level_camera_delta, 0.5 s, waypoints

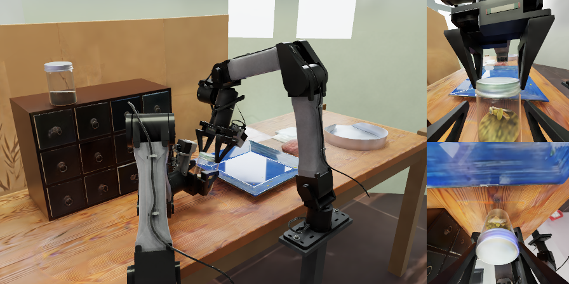R -7 435 991, -27 92 -28, 65 -4 -76, 65. L -28 469 974, 68 -4 73, 73 5 -68, 91. Camera 559, 0 37 93, 100 0 0

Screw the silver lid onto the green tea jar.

R530481532500502499459 L504521494491504499501
